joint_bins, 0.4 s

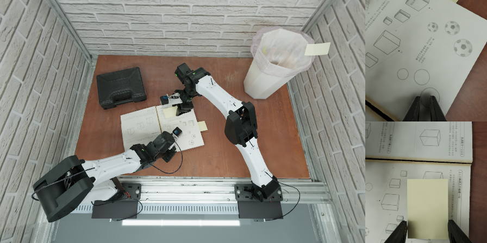R joints 36 144 133 -72 -27 -71, 373 56 66, -19 44 -88, 95 32 -4, 49. L joints -51 80 27 -4 -4 -6, 200 75 30, 41 -39 -83, -69 -72 0, 15. Camera -12 37 844, 38 -1 -92, 0 -100 2

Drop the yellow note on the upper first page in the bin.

128 129 130 127 128 129 125 128 128 128 128 128 128 42
